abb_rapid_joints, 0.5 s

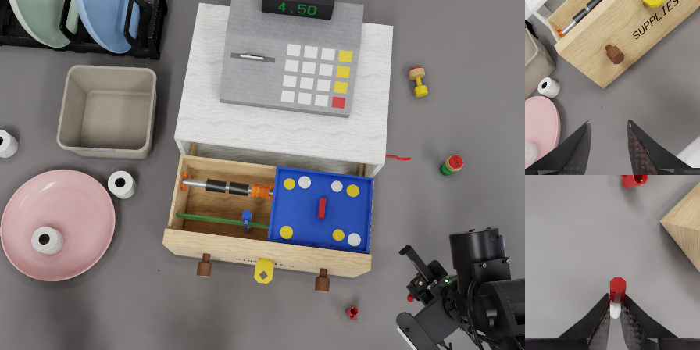R joints 7 68 53 -62 -9 -124, 223 -252 100, 13 13 -98, 72 67 18, 9. L joints -111 67 51 -87 -53 -70, 92 141 173, 79 -16 -59, -49 -74 -46, 26. Camera 160 5 907, 28 0 -96, 6 -100 2
T_ROB_R: MoveAbsJ [7.4,68.3,52.8,-62.2,-9.0,-123.7], vmax, fine, tool0;
T_ROB_R: g_MoveTo 8.9;
T_ROB_L: MoveAbsJ [-111.2,66.9,50.9,-86.9,-52.7,-70.3], vmax, fine, tool0;
T_ROB_L: g_MoveTo 25.9;

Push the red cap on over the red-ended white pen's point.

T_ROB_R: MoveAbsJ [3.1,74.4,59.7,-74.3,-27.9,-117.5], vmax, fine, tool0;
T_ROB_R: g_MoveTo 0.0;
T_ROB_L: g_MoveTo 26.2;
